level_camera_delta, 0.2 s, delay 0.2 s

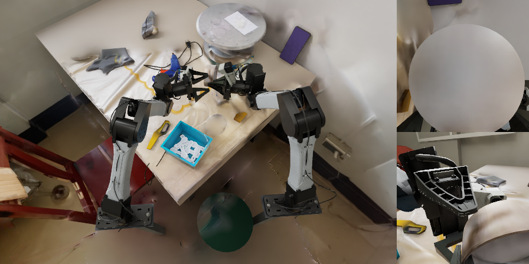R 35 719 603, -97 9 22, 22 5 97, 4. L 18 722 611, 98 -7 20, -8 -100 1, 92. Camera 870, -2 88 47, 100 2 0

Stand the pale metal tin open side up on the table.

R500502498504500498496 L465487458498497513501
